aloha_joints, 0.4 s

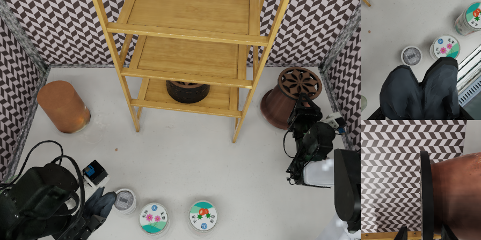R joints -8 108 35 72 -1 90, 466 -367 158, 99 -13 -3, -3 0 -100, 37. L joints -49 52 73 -87 -3 -6, 119 190 265, 31 -28 -91, -67 -74 0, 73. Camera 2 -8 830, 51 1 -86, 1 -100 -1
[-0.853, 0.900, 1.280, -1.510, -0.061, -0.104, 0.78, -0.137, 1.878, 0.603, 1.261, -0.011, 1.571, 0.39]

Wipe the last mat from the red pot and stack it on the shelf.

[-0.853, 0.900, 1.280, -1.510, -0.061, -0.104, 0.34, -0.139, 1.881, 0.607, 1.265, -0.011, 1.571, 0.33]
